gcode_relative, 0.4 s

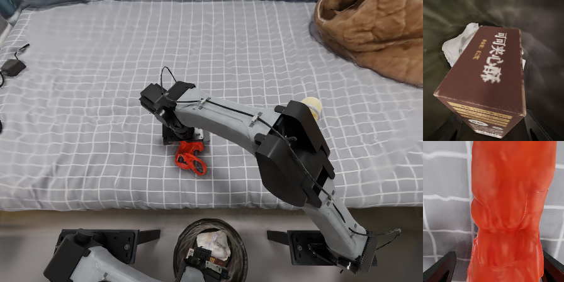R 316 80 568, 18 0 -98, 9 -100 2, 92. L -95 42 195, -2 -16 -99, -98 22 -1, 70. Camera 57 -3 1113, 41 1 -91, 0 -100 -1

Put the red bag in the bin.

T1 G91 G1 X-0.4 Y0.1 Z-2.4 A-0.1 B0.0 C-0.3 S76.6
T2 G91 G1 X2.5 Y-3.5 Z58.0 A-0.2 B0.1 C0.0 S70.7
